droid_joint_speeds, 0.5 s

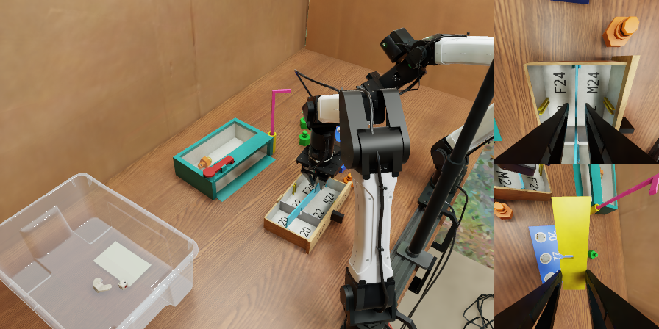R joints -20 65 46 -41 -27 -97, 281 -272 165, 57 26 -78, 82 -18 54, 33. L joints -46 115 83 -54 4 41, 260 -36 59, 0 -9 -100, -100 -4 1, 24. Camera -44 666 779, 46 -60 -66, -79 -61 0

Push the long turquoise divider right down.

[0.00, 0.00, 0.00, 0.00, 0.00, 0.00, 0.71, 0.07, -0.16, -0.13, -0.11, -0.08, 0.08, 0.74]
